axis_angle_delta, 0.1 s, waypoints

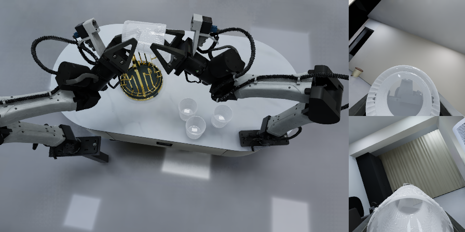R 164 6 442, 27 80 53, 93 -7 -37, 76. L 169 62 445, 31 -75 59, -87 3 49, 70. Camera -196 -29 854, 35 0 -94, -4 -100 -2

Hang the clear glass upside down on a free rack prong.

right position: -0.1 0.2 -0.2; rotation: -0.72 0.22 0.65 0.7; gripper: 6.9
left position: 0.1 0.3 0.3; rotation: -0.64 -0.25 0.73 0.7; gripper: 6.3
